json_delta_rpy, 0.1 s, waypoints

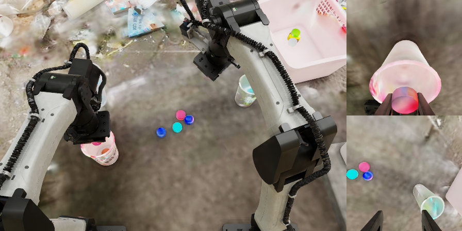R 406 -106 216, 26 -1 -96, 67 -72 19, 46. L 240 201 139, -3 1 -100, 9 -100 -1, 28. Camera -6 6 817, 41 -1 -91, -1 -100 0

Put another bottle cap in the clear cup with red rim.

{"right": {"position": {"x": -60.3, "y": 82.5, "z": -7.9}, "rotation": {"roll": -1.2, "pitch": 3.8, "yaw": -1.3}, "grip": 0.55}, "left": {"position": {"x": 0.5, "y": 2.2, "z": 9.3}, "rotation": {"roll": -0.2, "pitch": -2.3, "yaw": -1.0}, "grip": 0.19}}
